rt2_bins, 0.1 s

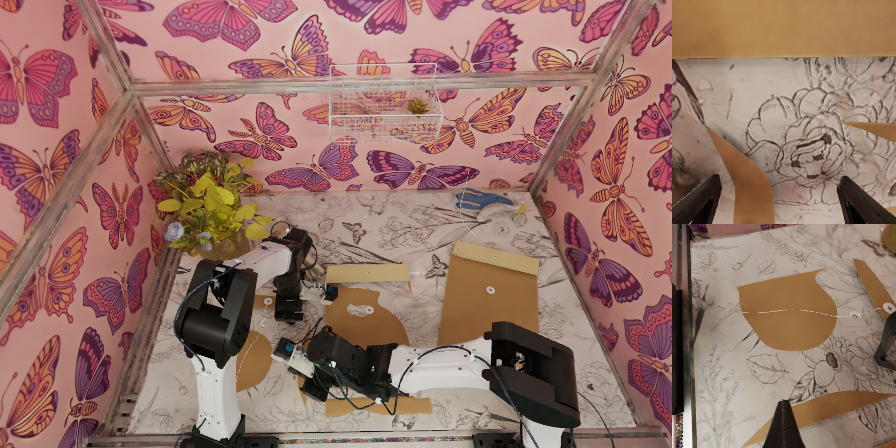R 147 171 90, 23 73 -64, 96 -29 0, 0. L 331 192 20, -3 1 -100, -100 1 3, 86. Camera -111 69 904, 63 1 -78, -1 -100 -2

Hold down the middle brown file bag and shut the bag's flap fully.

0 129 122 129 126 128 127 255 131 125 134 126 126 128 7
